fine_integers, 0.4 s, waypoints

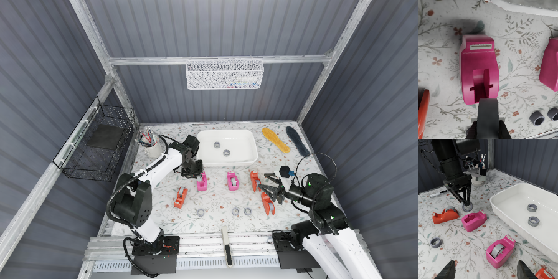R 180 -154 246, 57 78 -26, 80 -60 -7, 56. L 279 122 117, 3 -31 -95, 3 -95 31, 18. Camera -121 66 886, 63 0 -77, -2 -100 -1
17956,-15369,24605,-19149,-8913,-14131,5585,27906,12161,11659,28279,476,352,1849

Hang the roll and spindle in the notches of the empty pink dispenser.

17787,-17016,21480,-22432,-6964,-10613,5646,27680,11828,9097,28120,389,-81,0
